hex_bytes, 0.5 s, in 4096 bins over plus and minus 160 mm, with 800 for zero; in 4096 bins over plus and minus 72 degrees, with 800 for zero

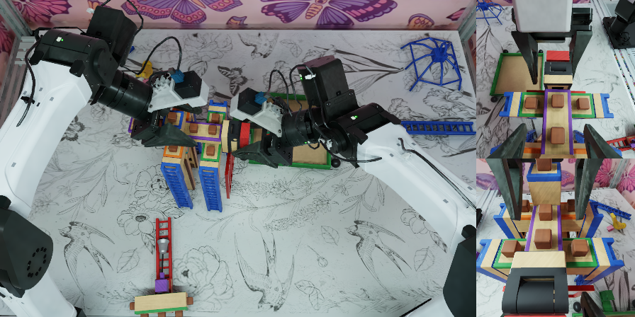R 3 661 326, -85 51 8, 11 3 99, 54. L -79 618 330, 75 65 -9, -10 -2 -99, 60. Camera 866, 0 92 40, 100 0 0

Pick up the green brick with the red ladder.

8098086C07FB80080166A95980776D7F99027F9557
